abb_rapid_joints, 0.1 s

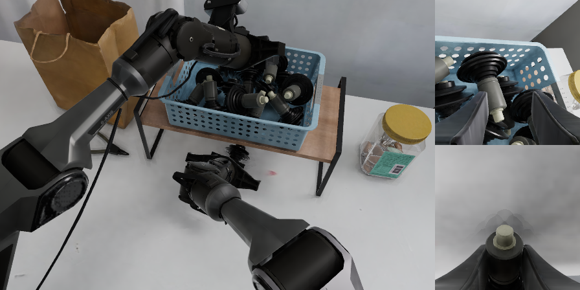R joints 32 135 -95 -51 45 -85, 436 8 30, 64 -13 -76, 21 98 1, 26. L joints -19 131 -135 -17 48 -16, 540 -24 271, 60 -53 -60, -27 -84 48, 37. Camera 22 -62 729, 55 13 -82, 24 -97 0
T_ROB_R: MoveAbsJ [32.2,135.3,-94.7,-51.4,44.7,-85.2], vmax, fine, tool0;
T_ROB_R: g_MoveTo 25.8;
T_ROB_L: MoveAbsJ [-18.9,130.7,-134.7,-16.9,48.4,-16.1], vmax, fine, tool0;
T_ROB_L: g_MoveTo 36.8;

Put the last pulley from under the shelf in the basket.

T_ROB_R: MoveAbsJ [35.0,126.4,-91.5,-41.4,52.2,-82.3], vmax, fine, tool0;
T_ROB_R: g_MoveTo 0.0;
T_ROB_L: MoveAbsJ [-16.8,121.4,-126.3,-12.8,56.5,-8.8], vmax, fine, tool0;
T_ROB_L: g_MoveTo 37.6;
